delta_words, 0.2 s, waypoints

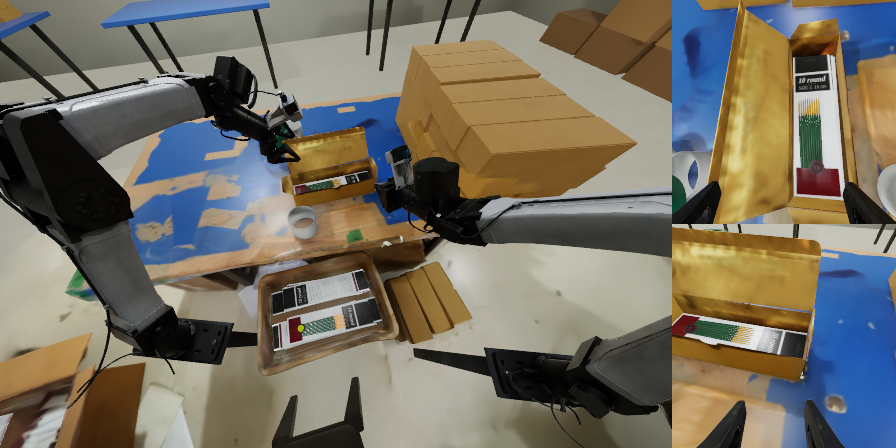R 119 399 373, -38 43 82, 91 0 42, 43. L -140 344 480, 63 72 30, 24 19 -95, 89. Camera 528, -4 85 52, 100 4 0

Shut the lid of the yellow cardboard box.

R right 0 close 1 L right 3 up 2 away 20 tipnear 1 cw 1 tipright 2 open 1
